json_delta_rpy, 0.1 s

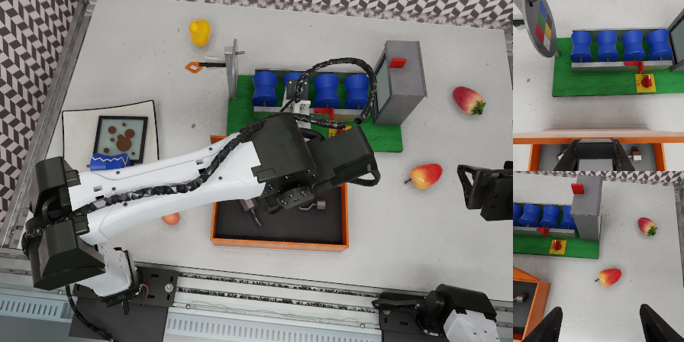R 219 -293 264, 72 12 -69, 16 -99 0, 70. L 251 14 221, 65 2 -76, 3 -100 1, 27. Camera -11 50 799, 33 2 -94, 10 -99 1

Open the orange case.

{"left": {"position": {"x": -0.6, "y": -0.3, "z": -0.1}, "grip": 0.25}}
